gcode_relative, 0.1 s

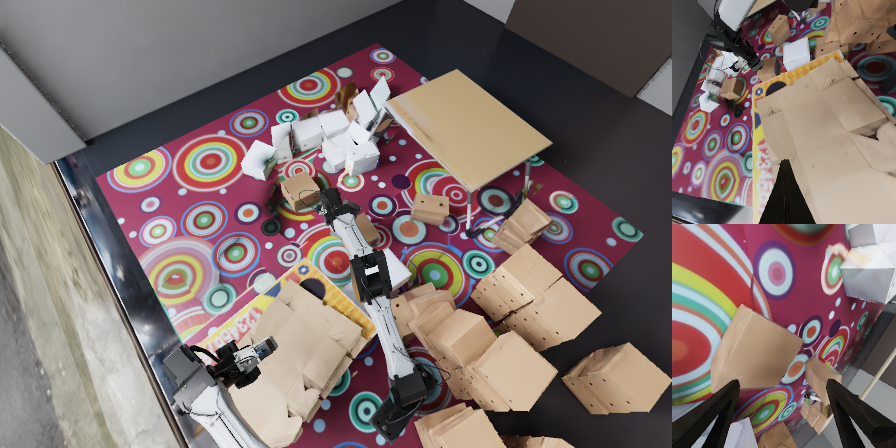R 512 -488 149, 10 -55 -83, 25 -79 56, 91. L 347 37 369, 13 -75 -65, -91 17 -37, 0. Camera 85 36 1260, 35 -37 -86, -72 -69 0

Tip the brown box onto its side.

T1 G91 G1 X0.1 Y0.3 Z-1.1 A0.0 B0.2 C0.1 S90.0
